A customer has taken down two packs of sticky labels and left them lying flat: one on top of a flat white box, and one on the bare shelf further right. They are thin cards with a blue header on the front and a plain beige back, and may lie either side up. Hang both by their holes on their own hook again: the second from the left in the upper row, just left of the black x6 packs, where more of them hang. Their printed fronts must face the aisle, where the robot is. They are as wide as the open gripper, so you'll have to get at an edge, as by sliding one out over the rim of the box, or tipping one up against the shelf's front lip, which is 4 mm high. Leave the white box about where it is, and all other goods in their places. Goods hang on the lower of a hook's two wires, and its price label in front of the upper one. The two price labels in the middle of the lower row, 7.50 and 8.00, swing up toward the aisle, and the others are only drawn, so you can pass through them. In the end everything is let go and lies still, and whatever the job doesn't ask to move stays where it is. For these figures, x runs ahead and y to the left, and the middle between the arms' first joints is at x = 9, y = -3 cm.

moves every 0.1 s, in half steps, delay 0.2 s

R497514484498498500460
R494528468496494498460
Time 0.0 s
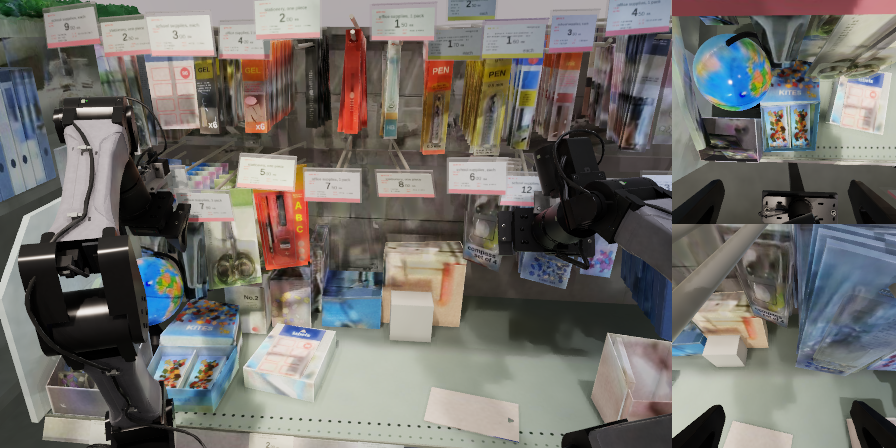C522 R584582437509554584600499491083 L430583433505588547600499491092

R493552452492490494467
R490560438492486492487
R493556440492486492494
R489564453483478487500
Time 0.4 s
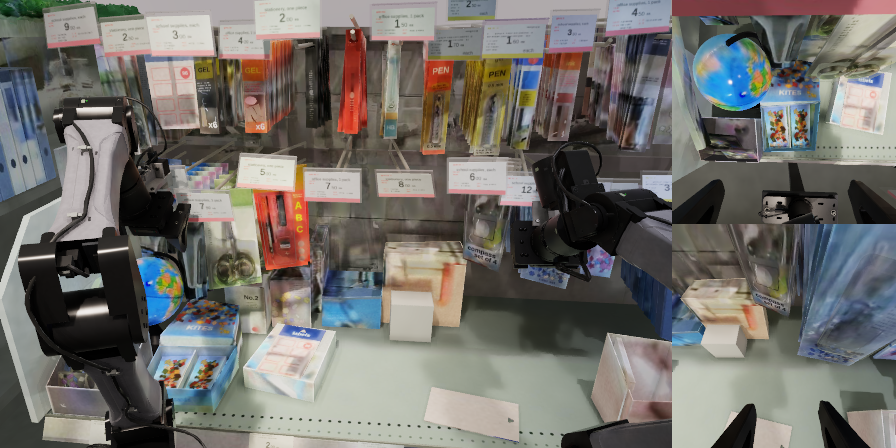C522 R583589432506557582600497495041 L430583433505588547600499491092

R486572463477472479500
R479572475471464476500
R473566484468460474500
R469558492468456474500
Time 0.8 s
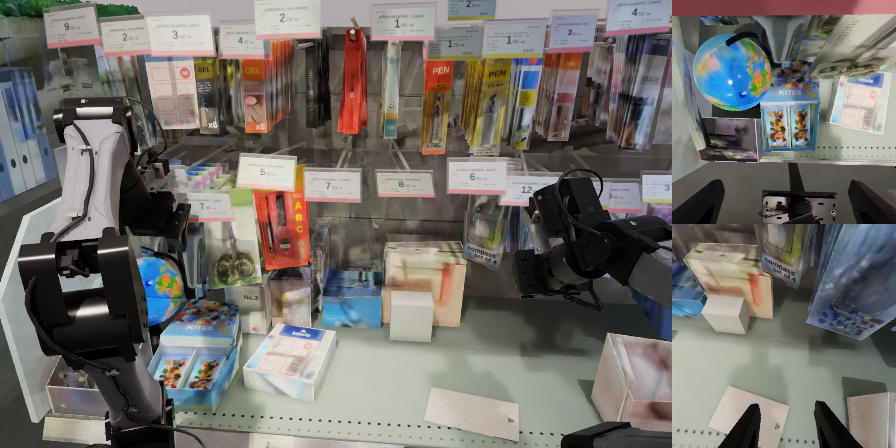C522 R581599426501564577599490508041 L430583433505588547600499491092

R470562496464454474500
R472562494465452476500
R473556490467450480500
R475552487469450482500
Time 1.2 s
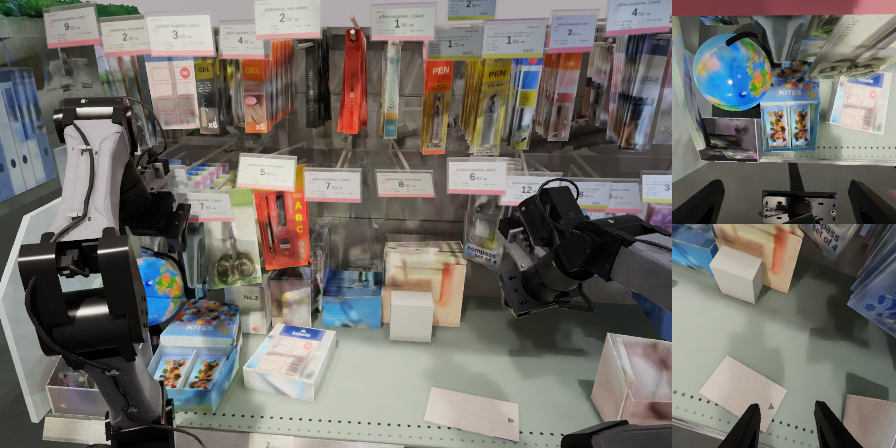C522 R577607426495575565594482528041 L430583433505588547600499491092

R473550486469450486500
R473550484467448488500
R475548483467448490500
R477544485467448492500
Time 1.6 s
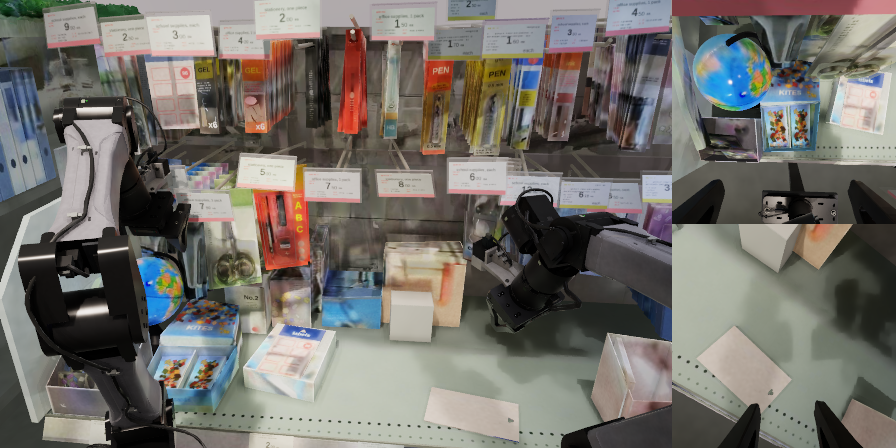C522 R573617426490586549584480551041 L430583433505588547600499491092

R475540489470448494500
R478536495470448496500
R480532501472448496500
R484534509472446496500
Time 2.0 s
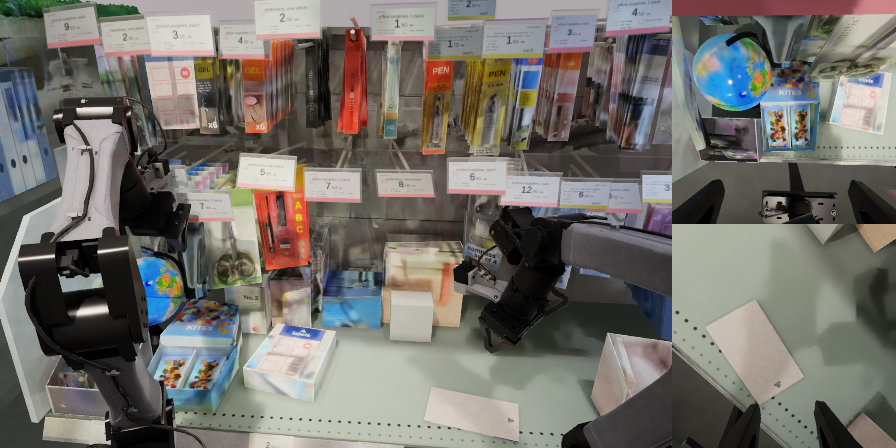C522 R570627426486595528567488573041 L430583433505588547600499491092

R487538511472446496500
R491546515470446496500
R495546514470450496500
R496530506478462497500
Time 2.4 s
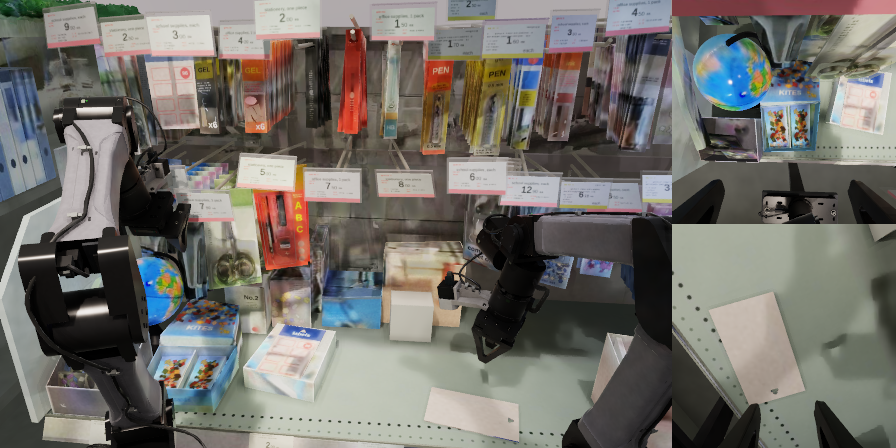C522 R569635430485598513550496587041 L430583433505588547600499491092

R498524502480466499500
R500520500482472499500
R500522502480474499500
R502516494482480499500
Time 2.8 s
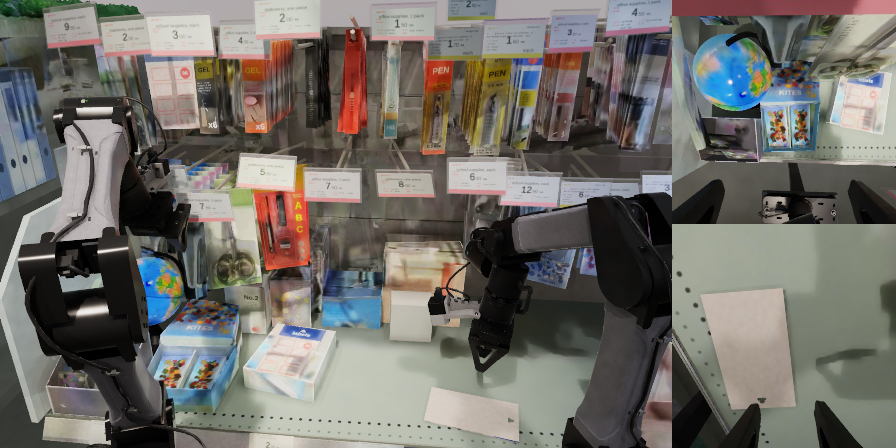C522 R568641433487599502534502594041 L430583433505588547600499491092

R504512492484484501500
R504506492486486501500
R506510492484486501500
R505512490484488501500
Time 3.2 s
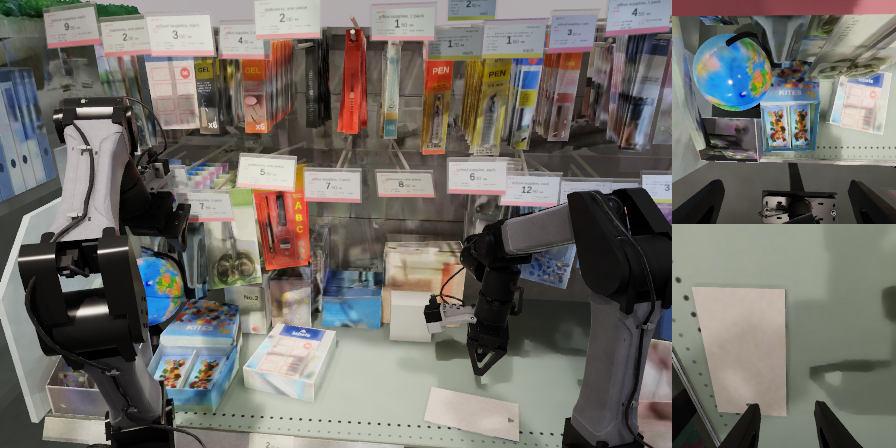C522 R569645435488599497526506596041 L430583433505588547600499491092

R505506488484490501500
R503504488486490501500
R503506490486490501500
R503504488486492501500
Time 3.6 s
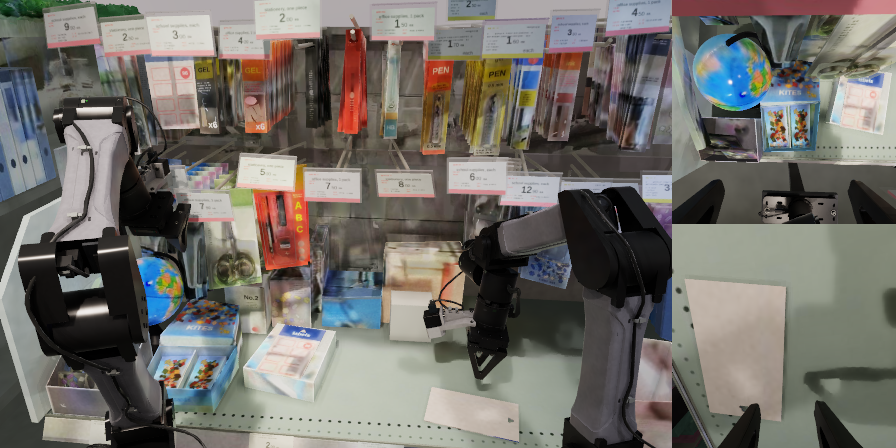C522 R569647435489599494522508597041 L430583433505588547600499491092

R503502486486494501500
R503496486488496501500
R503494486488498501500
R503494486488498501500
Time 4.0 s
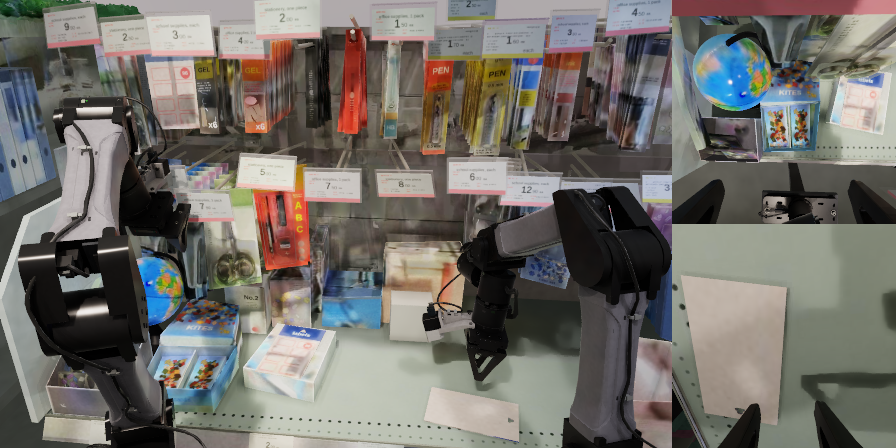C522 R569649436489599492520510598041 L430583433505588547600499491092

R503494484488498501500
R503496482488498501500
R503498482490500501500
R501498486492500500500
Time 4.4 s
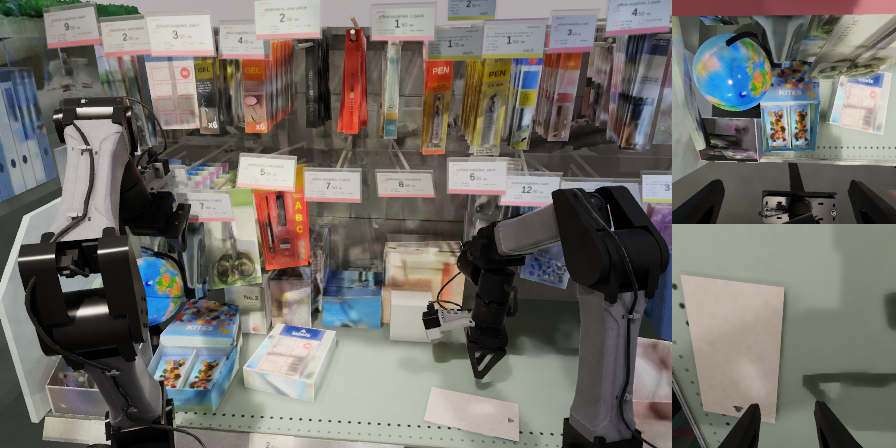C522 R569648436490599490519511598041 L430583433505588547600499491092

R500498492
hold
hold
hold
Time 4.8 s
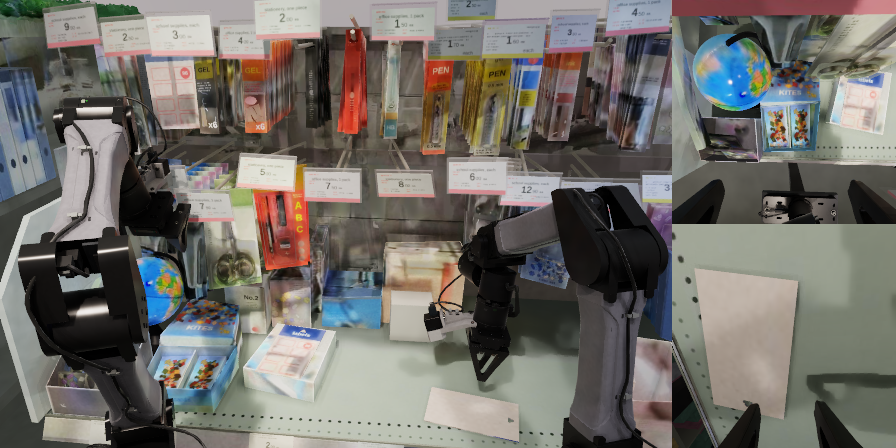C522 R569648434490599487519515597041 L430583433505588547600499491092

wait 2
R498514498
R496532496
R494548492
R491560488
R490560493
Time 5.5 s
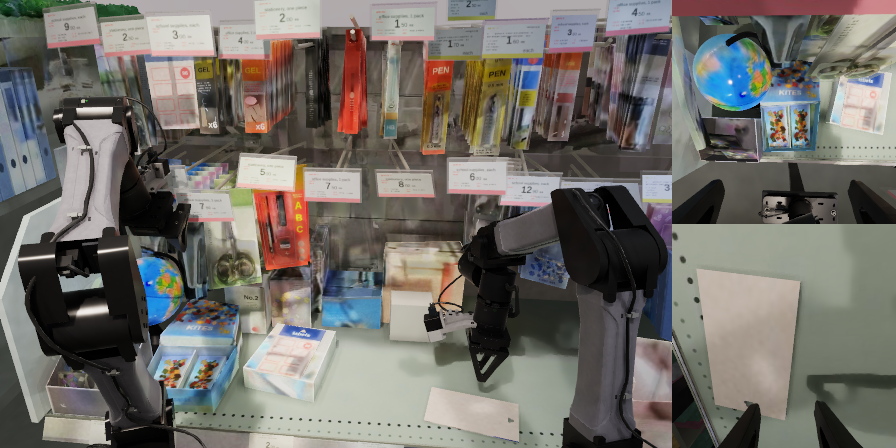C522 R569650433490598486519516597041 L430583433505588547600499491092

R490556501506502502500
R488550507508502502500
R488546507508500502500
R488538505508500502500
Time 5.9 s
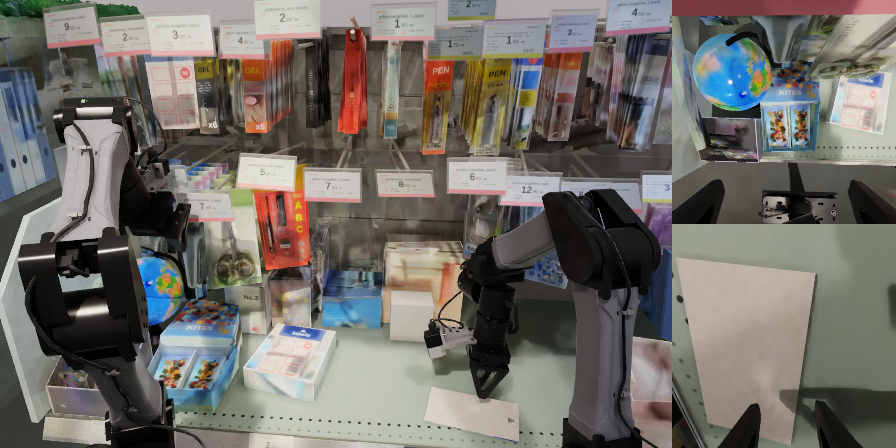C522 R570657431490598484519518597041 L430583433505588547600499491092

R488530503506500502500
R487522491
R487518481
R486516473
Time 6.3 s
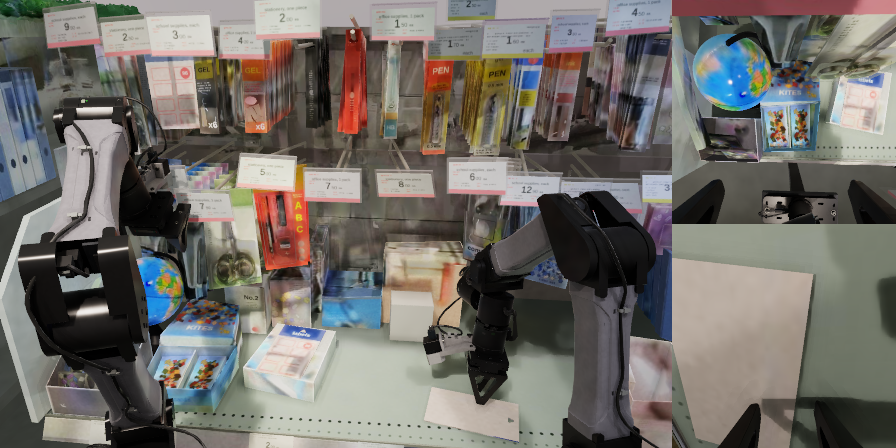C522 R570659431490598485519517597041 L430583433505588547600499491092

R486514463
R485512453
R487508447
R491504444
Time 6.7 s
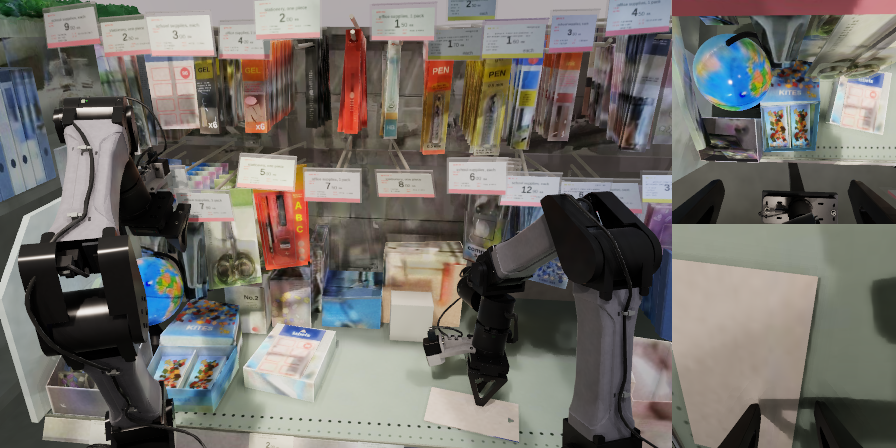C522 R569659430489599488518513597041 L430583433505588547600499491092

R493500444
R493500446
R493502446
R493504450
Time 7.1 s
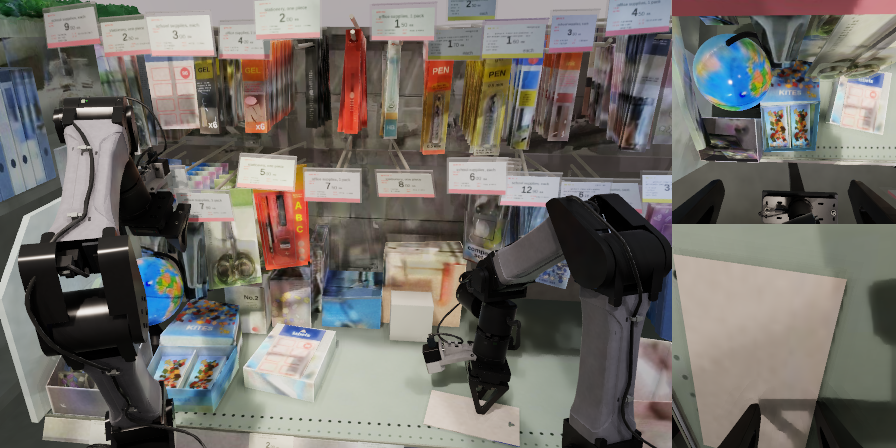C522 R568659424489599487517514597041 L430583433505588547600499491092

R493508454
R494508460
R494512462
R494512462
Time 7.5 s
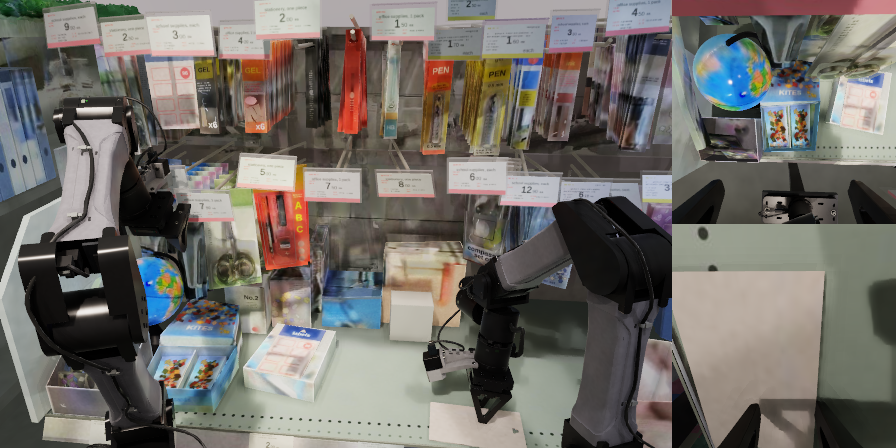C522 R567659419489599487517515597041 L430583433505588547600499491092

R496512460
R496512458
R496510458
R496510460494502498500
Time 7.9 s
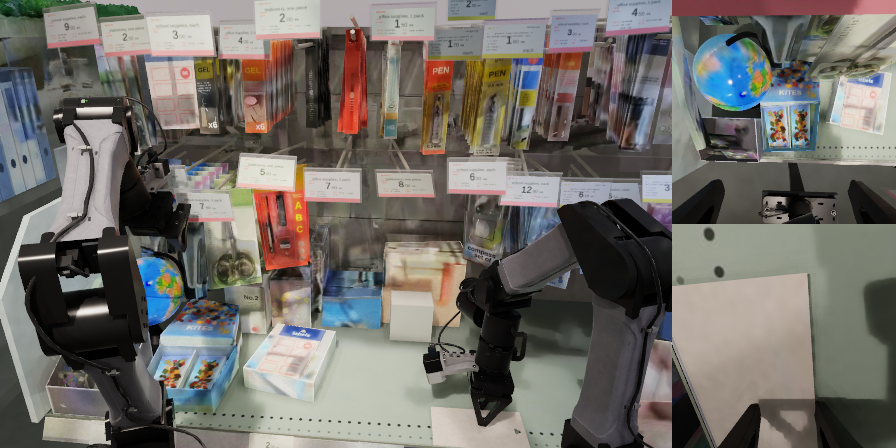C522 R567659419489599490518512598041 L430583433505588547600499491092

R496510458492502498500
R496510460492502498500
R496510458492502500500
R496508460492500500500
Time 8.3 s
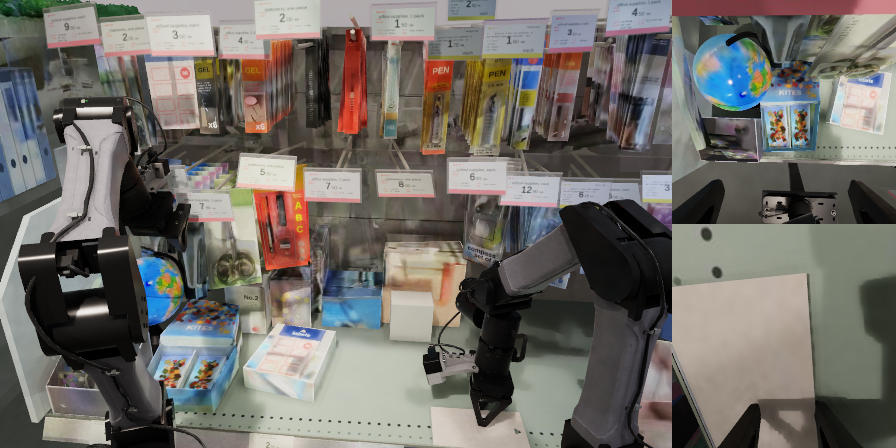C522 R567660419489599491519511598041 L430583433505588547600499491092

R500500500500500500500
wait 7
R500500494498500500500
R497500486494500500500
R497500480492500500500
R497500476490500501500
R497500476490500501500
R497500476490500501500
R497500476490500501500
R497500478490500501500
R497500478490500501500
R499500478490500501500
R499502478490500501500
R499502478492500500500
R499502478492500500500
R499502478490500501500
R499496478490500499500
R499492478490500497500
R499488478489500491500
R503484476487502483500
R507484476487502475500
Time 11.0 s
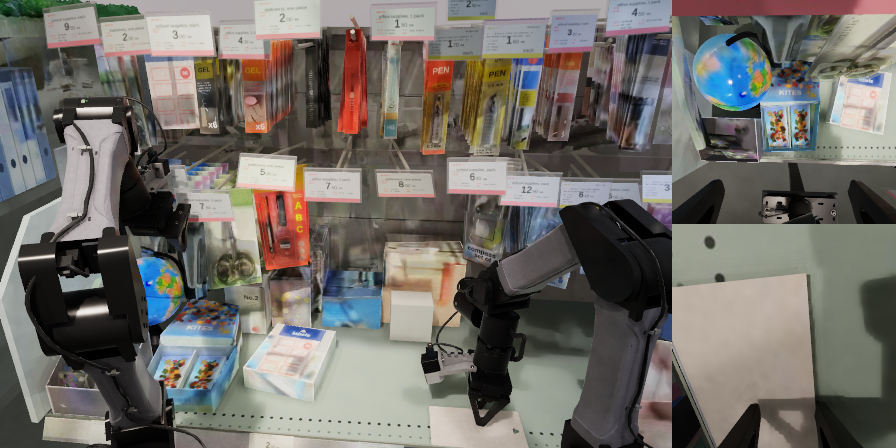C522 R566659419490599491519510598041 L430583433505588547600499491092

R510484473484502471500
R516486473486504469500
R518484471486504467500
R520484471486502465500
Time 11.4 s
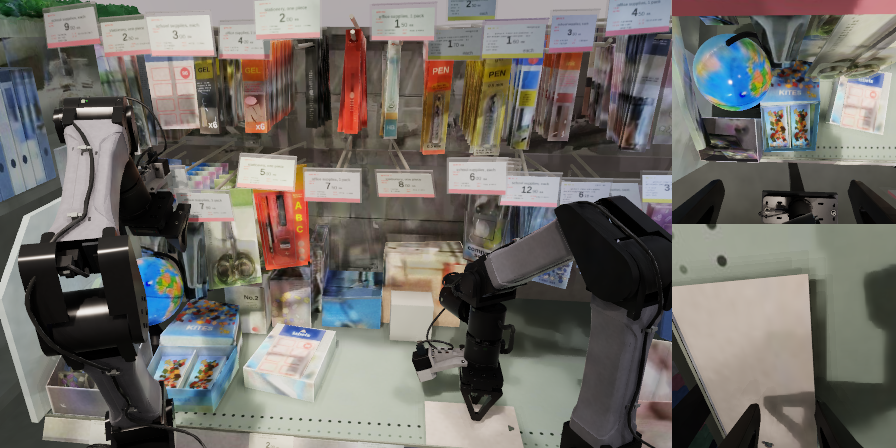C522 R564655419500599490520510598041 L430583433505588547600499491092

R520482469486502465500
R522482467486494465500
R524480465488488465500
R526480464488484471500
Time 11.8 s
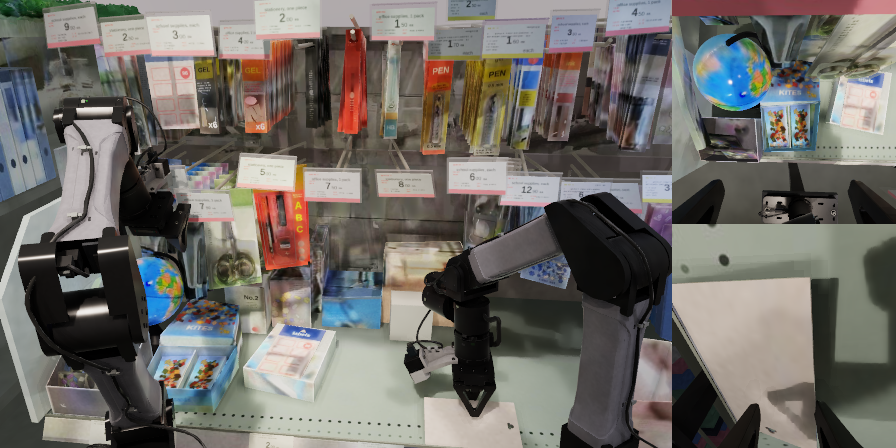C522 R563653419512599489520509598041 L430583433505588547600499491092

R528480462489482475500
R528480460489480481500
R528478458487478485500
R527478454487482489500
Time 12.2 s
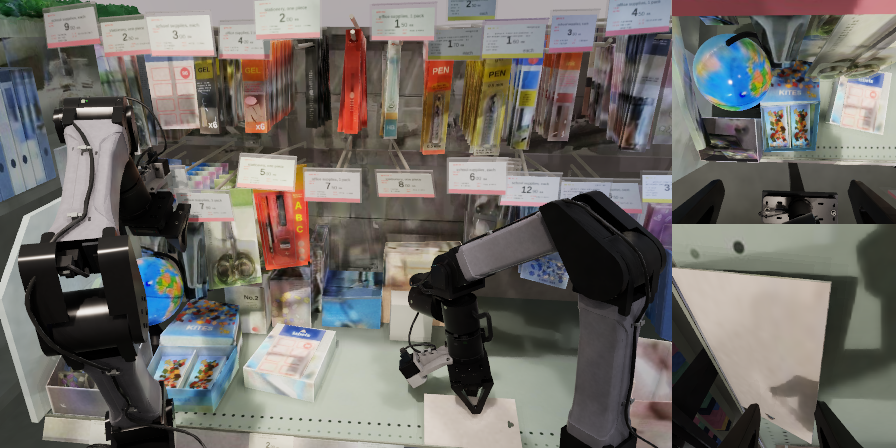C522 R563651418522597492512506599041 L430583433505588547600499491092

R525478450485486491500
R525480446486490495500
R525484444484492499500
R523488443486494505500
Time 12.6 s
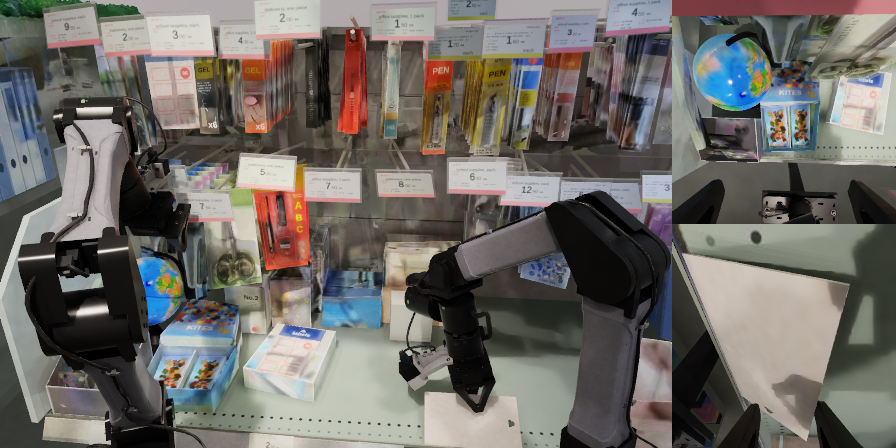C522 R563648416524597494508505600041 L430583433505588547600499491092

R523492441487498511500
R521494441489500515500
R519500441491502519500
R515504447493502520500
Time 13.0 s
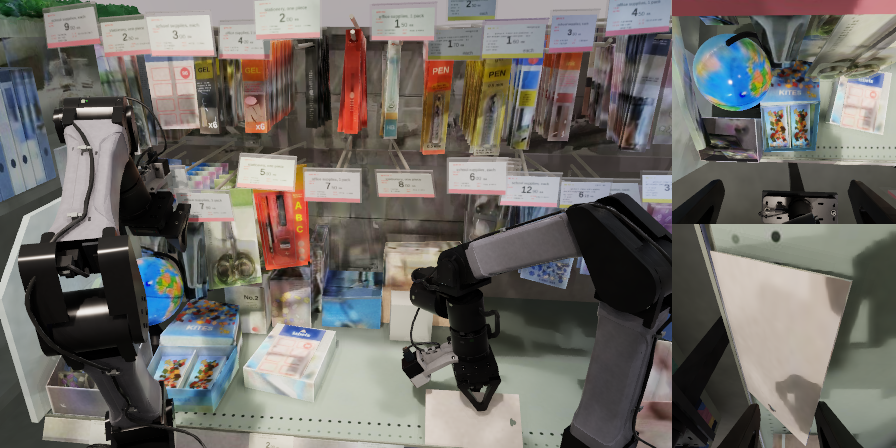C522 R564646410517598493507506600041 L430583433505588547600499491092

R505494484509504524500
R498488506522506527500
R497490512526506527500
R497496520523504521500
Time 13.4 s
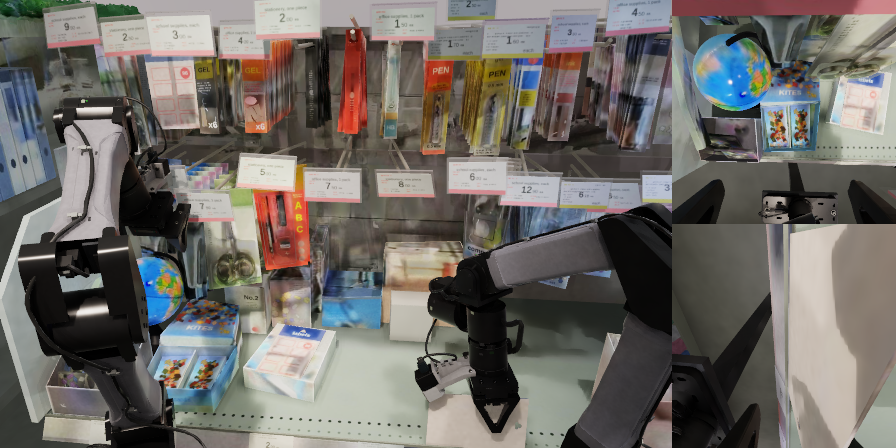C522 R566646402509599487509513599041 L430583433505588547600499491092

R494498532523500513500
R492500541521500509500
R494502540520498507500
R494502540520498507500
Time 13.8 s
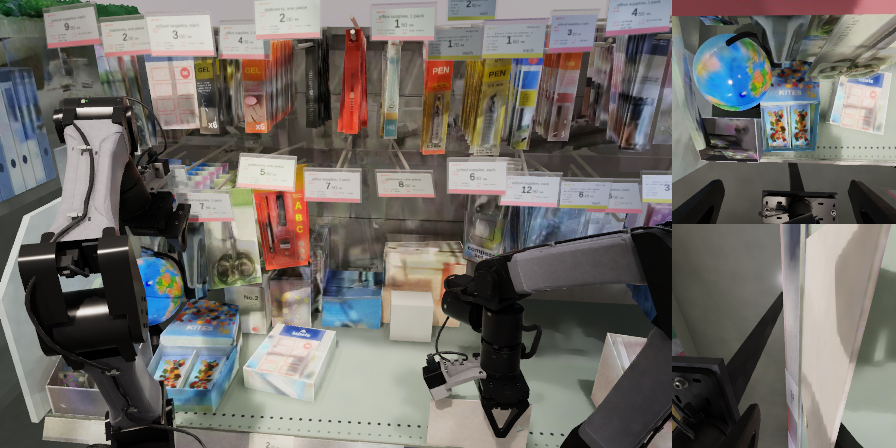C522 R566645399503599487511512599041 L430583433505588547600499491092

R494502542522498507500
R494500540520498505500
R492500537520498505500
R494500530516500503500
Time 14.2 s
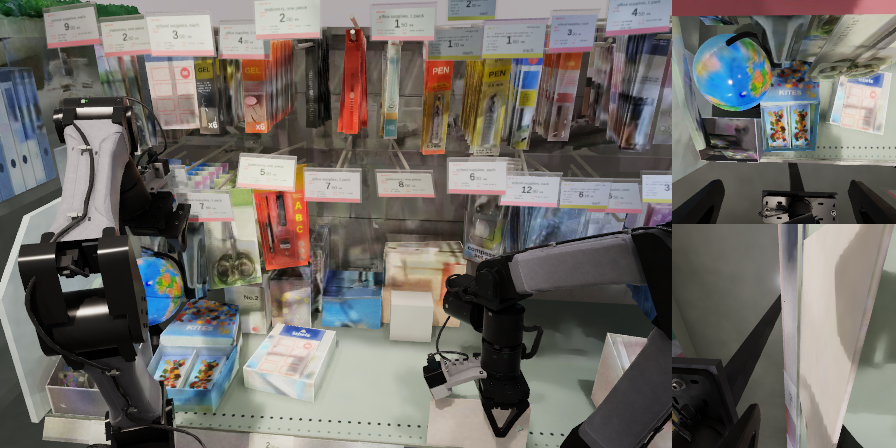C522 R566645400501599489511510599041 L430583433505588547600499491092

R497500522512500501500
R501500514506500500500
R502500506
hold
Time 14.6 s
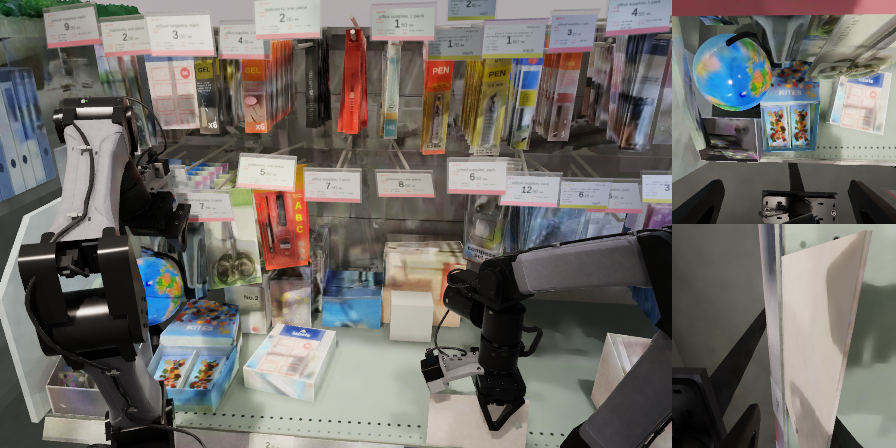C522 R565645404499600496510504599041 L430583433505588547600499491092

hold
hold
hold
R500500498500500500460 L508504492500494496460
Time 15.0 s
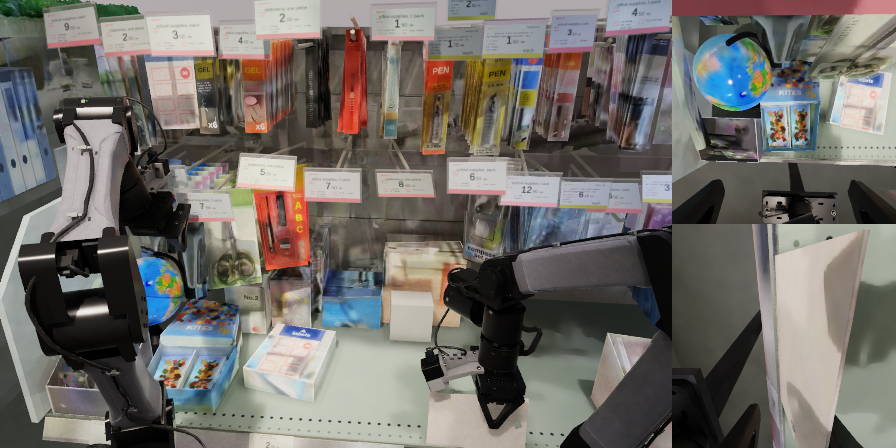C522 R565645404499600496510504599041 L430583433505588547600499491092

R500498500500500500460 L515508485500488492460
R500496502500500500483 L528516470499476486463
R500494506 L536516460503466482483
R500486508 L535520454505456478491
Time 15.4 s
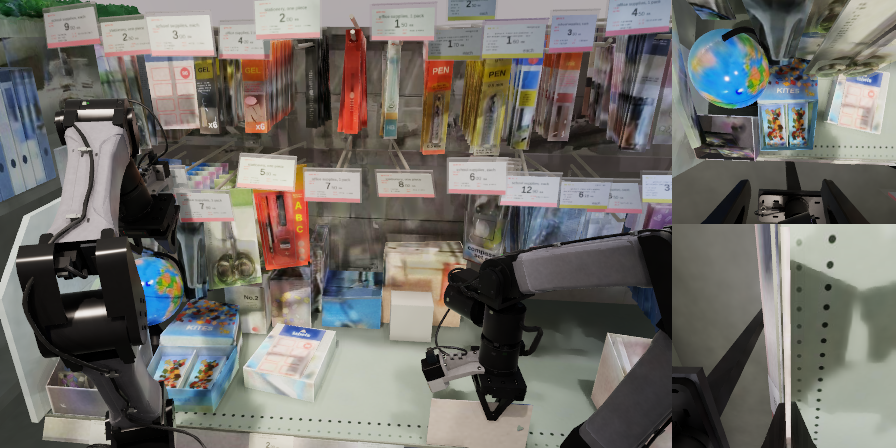C522 R565645404500600496510504599003 L432585431507589545600495494045

R501480510 L530522456507448476500
R497458516 L526524470508444471500
R493436520 L523524483510444467500
R482430531508494502499 L524520501514444463500
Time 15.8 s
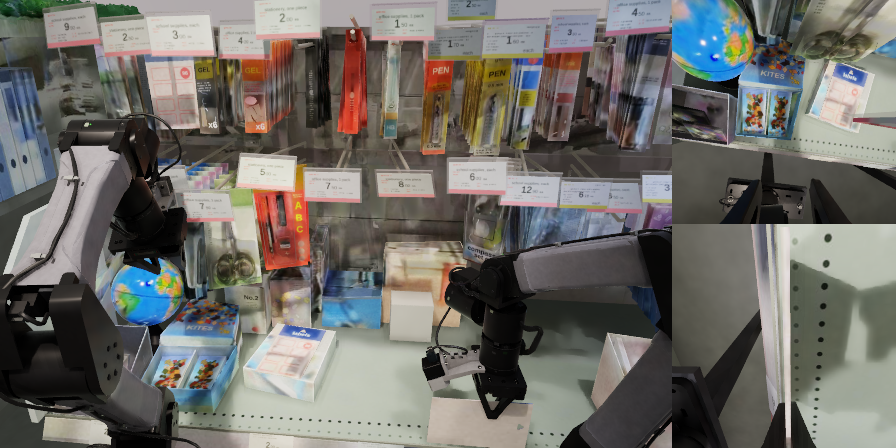C522 R565642406499600498510502599003 L441590422510587548598482512037

R476438535514488503499 L527518512516446459500
R468468538522482505499 L536514528517452455500
R458488542531478508499 L542506536521456453500
R445496553541474514499 L553498545523462449500
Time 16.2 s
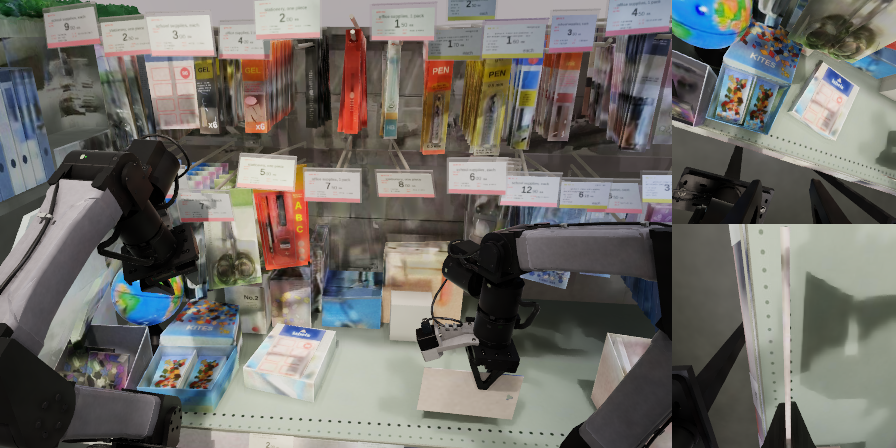C522 R562635412496600506507494600003 L446595420515584552590467527037

R435498562547474519499 L561490551525466446500
R430492564551474521499 L569482554523470443500
R424484568553476523499 L577476556523476441500
R422474569556476525499 L585468551523482439500
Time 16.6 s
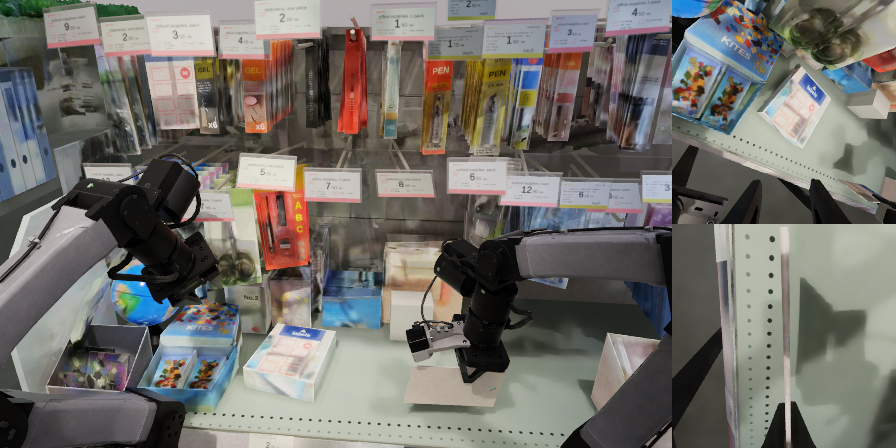C522 R556637417489597521496478598002 L456599424527576559577446534037

R422466567556478525499 L591462547523486439500
R437464554545484521499 L566460538519488453500
R435456550545484523499 L568456532517490451500
R433450548550484525499 L574454526515492447500
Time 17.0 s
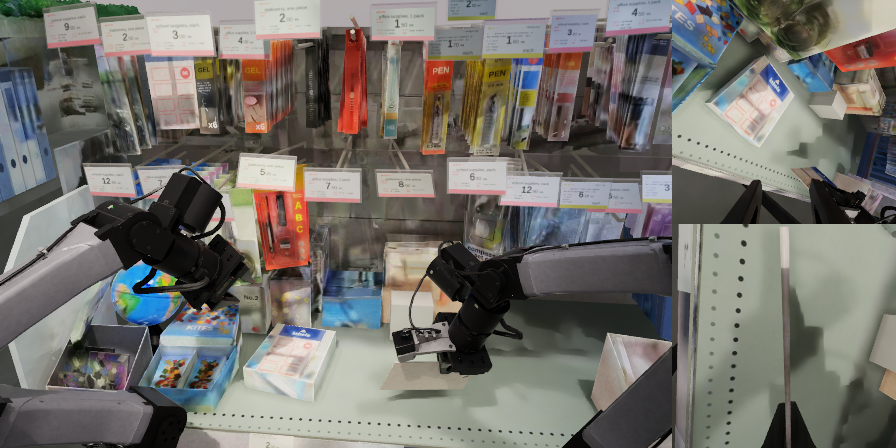C522 R547636424478589540487457589002 L470599429544564563559426534037

R442456537541488522499 L561464519512496457500
R438446538544488526499 L563458512509496453500
R434436540550486527499 L569452508509498447500
R428426534556484533499 L582456495505502442500
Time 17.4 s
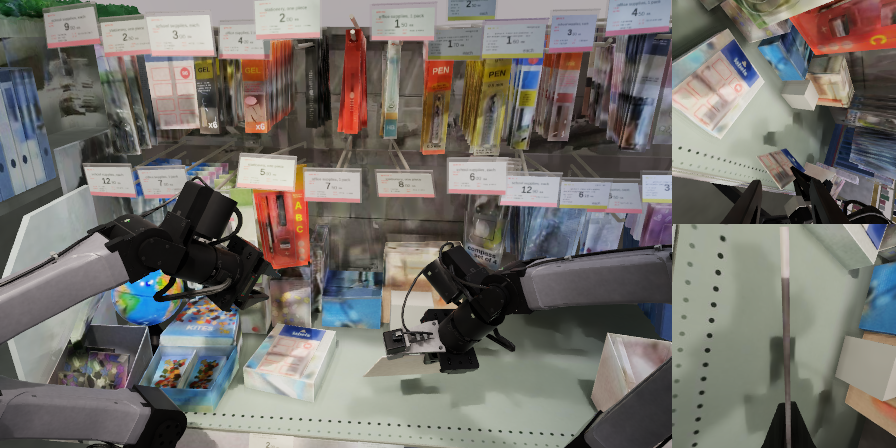C522 R541634427470581550485444582002 L478598430554555564546418533037

R424416530558484535499 L586454489502504438500
R425404528560486539499 L573448488501502440500
R431396526558488539499 L561444488501502444500
R445406521548492535499 L540446496501498454500
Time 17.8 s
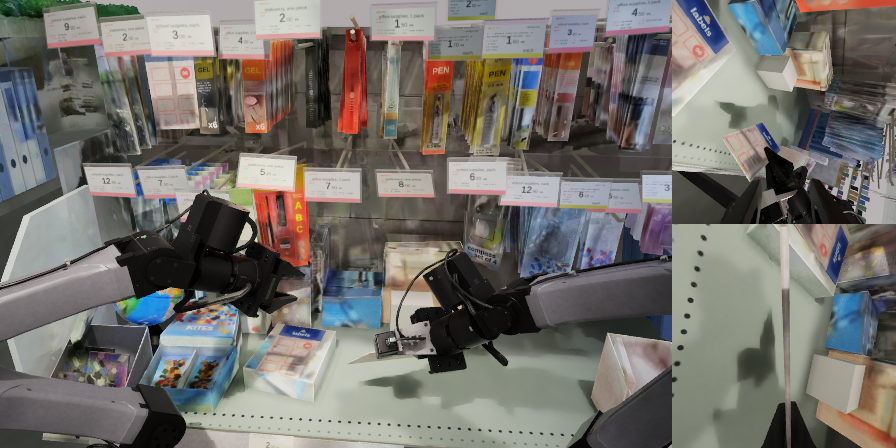C522 R534629428458566562484427567002 L491598426569544558529410533037

R455408517542494534499 L530450496502498462500
R461412512538494532499 L522456497502498468500
R464418508536494530499 L520464495502498472500
R470428506530496526499 L514468497503498478500
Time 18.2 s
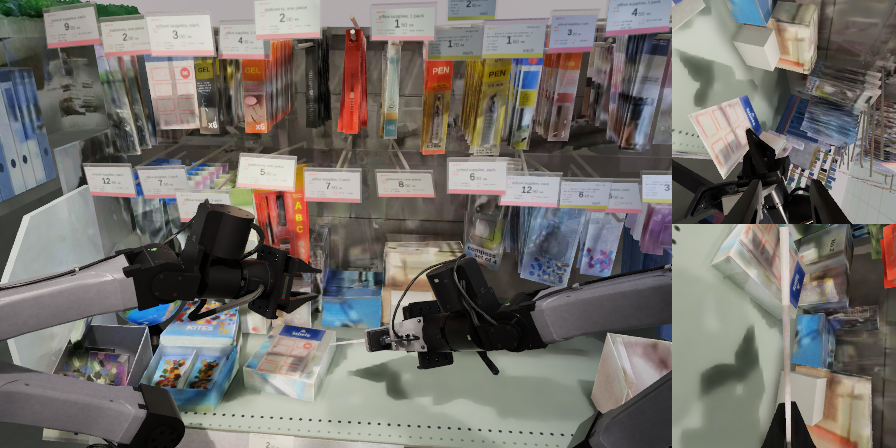C522 R529623430449551569489416553002 L497595424576534556516408535037

R472432506527498524499 L510470499503496480500
R476432503525498525499 L508468502505496482500
R478434501523498525499 L508472500503498484500
R480436501523498523499 L506474502503498486500
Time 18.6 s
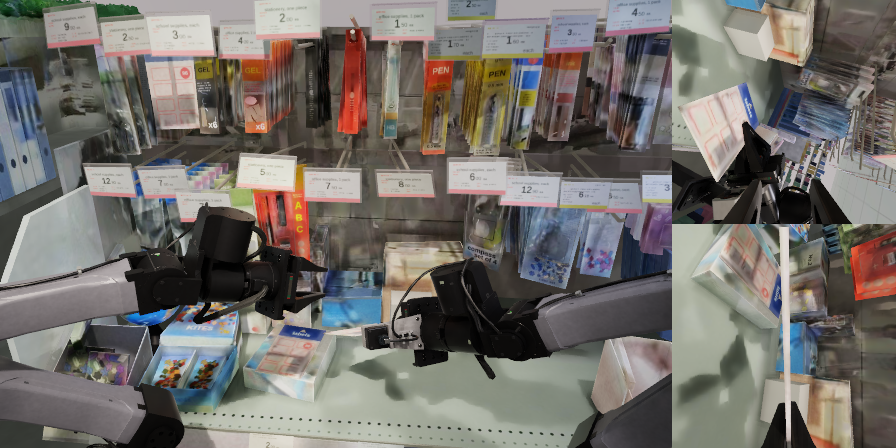C522 R526619430445542572492412546002 L499594423578531555511407536037

R480436501521498523499 L502474502503498486500
R480438499521498523499 L502476502505498488500
R482444501519498521499 L502478502505498490500
R484448501515498519499 L502480502505498490500
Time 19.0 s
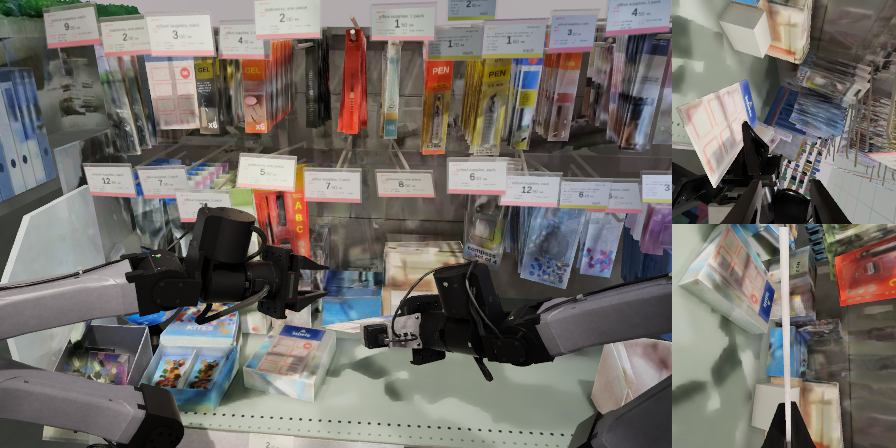C522 R525617429443537574495409541002 L499593423579529555509407536036

R486450503513498517499 L502478502505498490500
R488452501513498517499 L500482502504498492500
R488452501513498517499 L500488502502498494500
R488454501513498517499 L500492502
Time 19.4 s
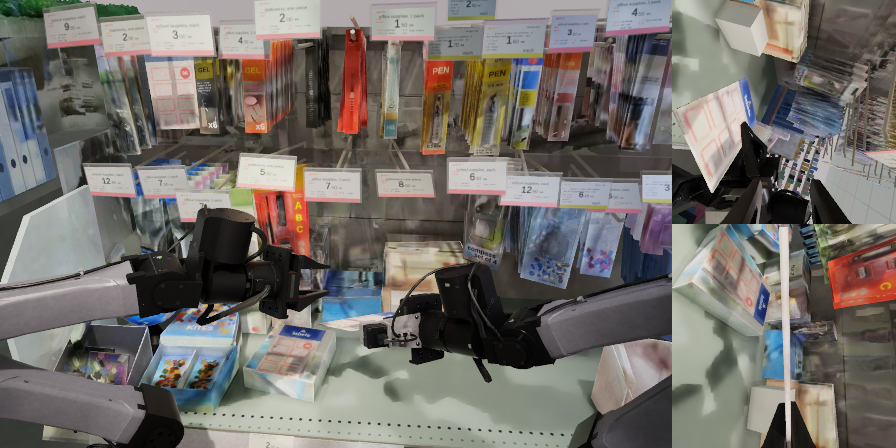C522 R525616429443535574495408540002 L500592423579527555507407535036

R488460501511500515499 L500496500
R490472501507500512499
R494482502504500506499
R500490502
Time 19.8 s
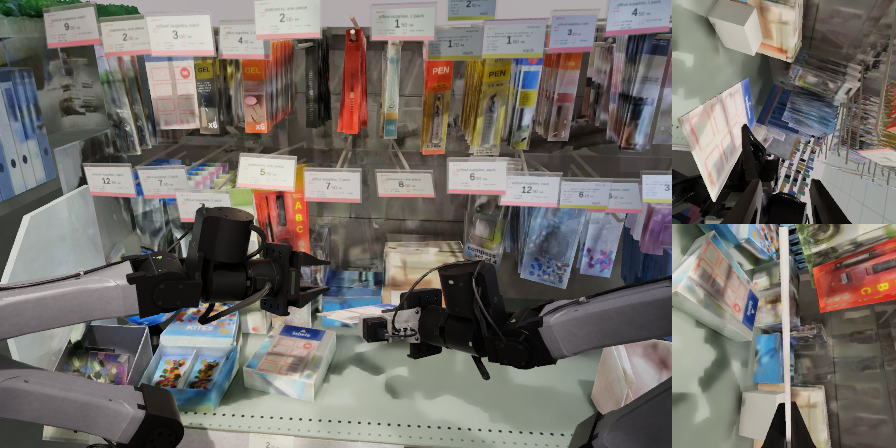C522 R523611429440528575501406535002 L500591423579525556505406535036

R500496502
hold
hold
hold
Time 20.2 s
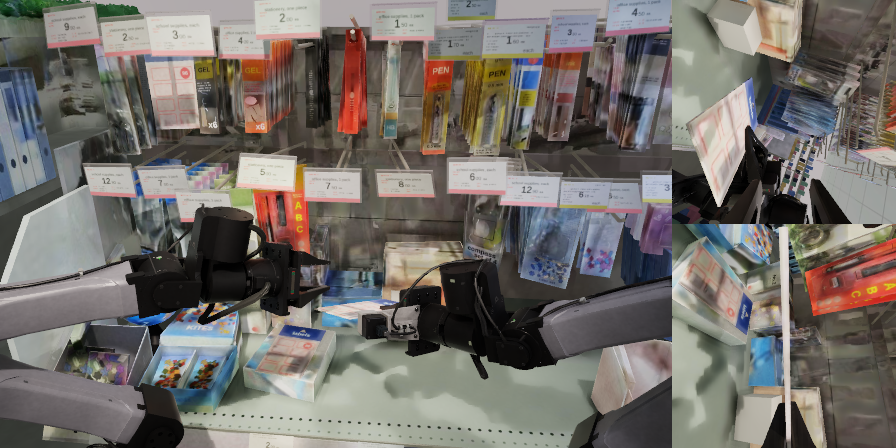C522 R523610429440526575502406534002 L500591423579525556505406535036

hold
L500518492
L499536484500500496500
L499554474500498494500
L499556474501496490500
L499530486503494488500
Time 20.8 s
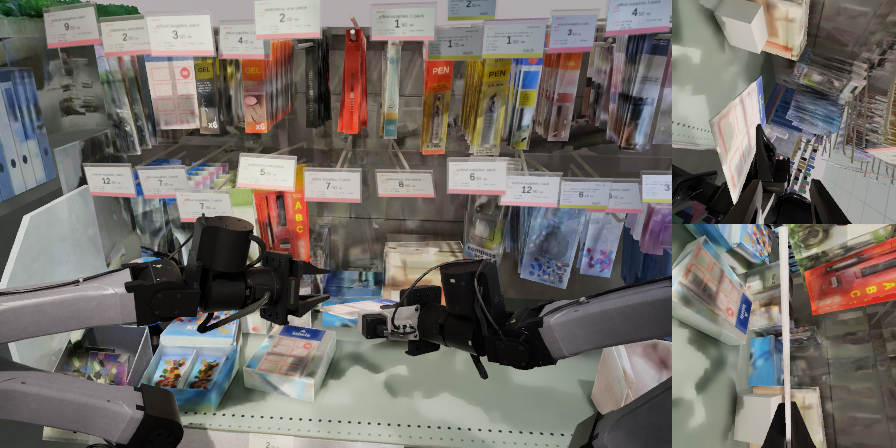C522 R523610429440526575502406534002 L500598420580526554506407535036

L508518504503492488500
L517508513503490488500
L525516513501494490500
L519512509502496492500
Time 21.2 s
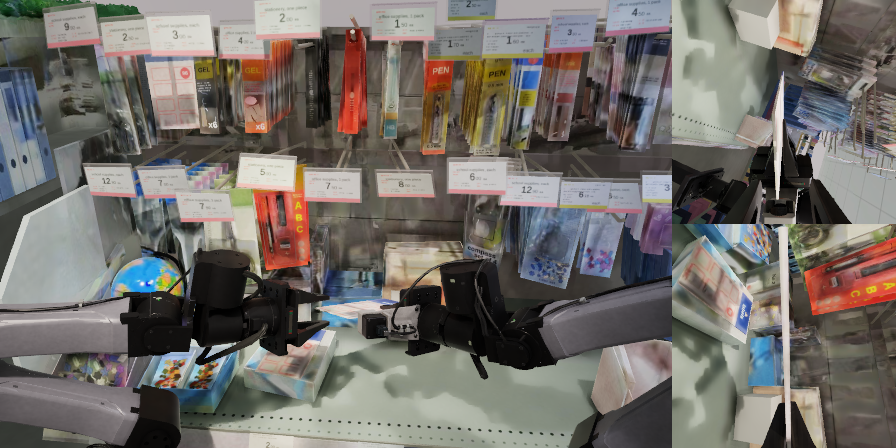C522 R523610429440526575502406534002 L500604417581521555501406534036

L519500513502496492500
L519488515502498492500
L521492515
L521496515
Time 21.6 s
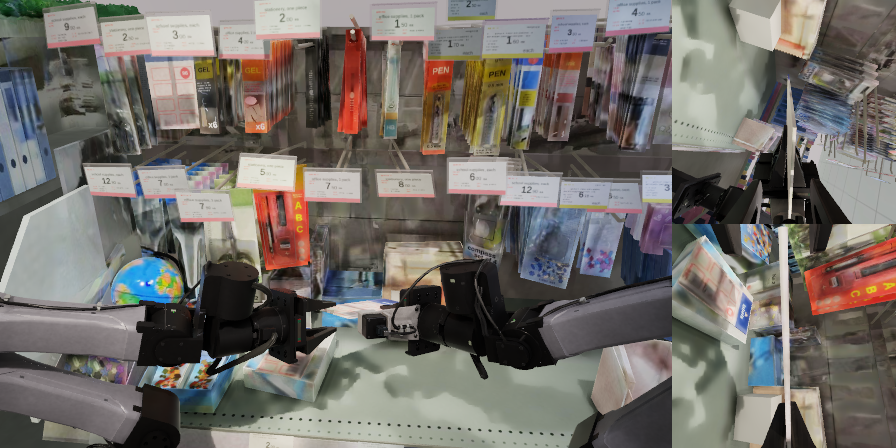C522 R523610429440526575502406534002 L503607418580520556499406534036

L517492513
L517492513
L517490513
L519492511
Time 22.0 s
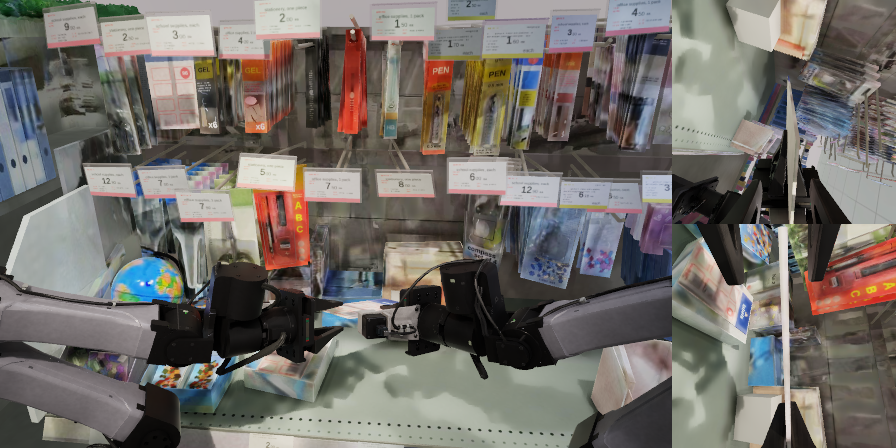C522 R523610429440526575502406534002 L505608420580520557499406534036

L514490507
L512488503
L508486504
L508486504
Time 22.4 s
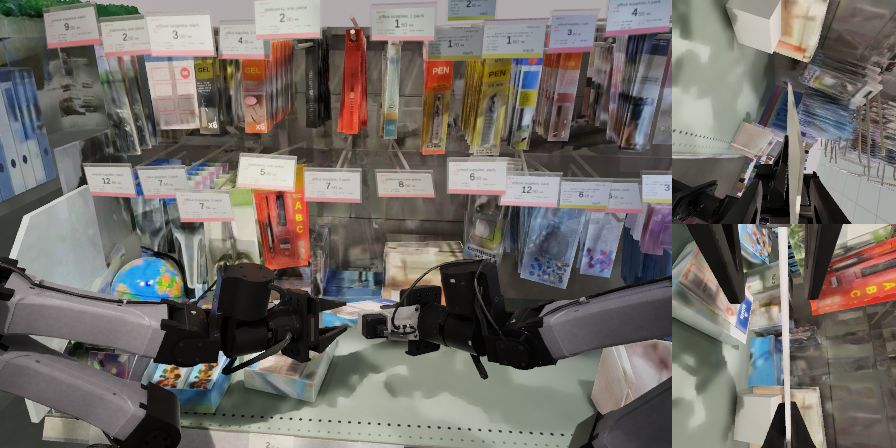C522 R523610429440526575502406534002 L507608421579520557499406534036

L506488504
L506490502
L506490502
L506488500
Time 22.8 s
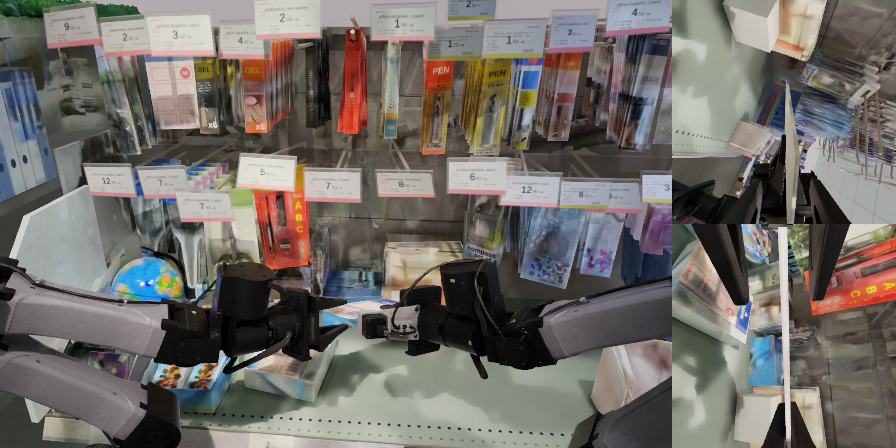C522 R523610429440526575502406534002 L507608421580519557498406534036

L504488502
L504486502
L502486502
L502492500
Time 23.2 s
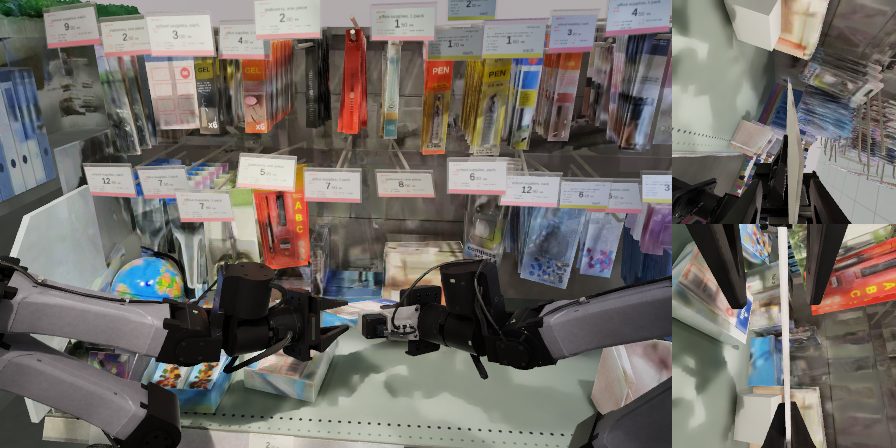C522 R523610429440526575502406534002 L508607421580519556498406535036

hold
hold
hold
L500502500502500502463
